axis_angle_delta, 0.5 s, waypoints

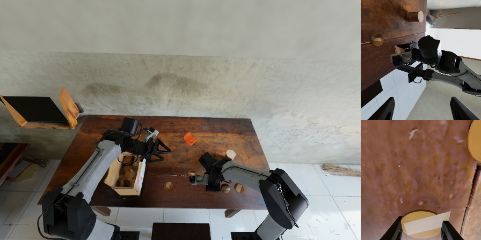R 244 -131 18, 4 3 -100, 100 -6 4, 48. L 285 101 268, -1 -89 -46, 0 -46 89, 72. Camera -49 47 867, 67 -2 -74, 0 -100 3

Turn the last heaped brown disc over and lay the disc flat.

right position: -0.8 -0.5 -0.2; rotation: -0.48 0.88 0.00 2.3; gripper: 4.2
left position: 0.1 0.1 -0.1; rotation: 0.02 0.96 0.28 0.7; gripper: 7.2
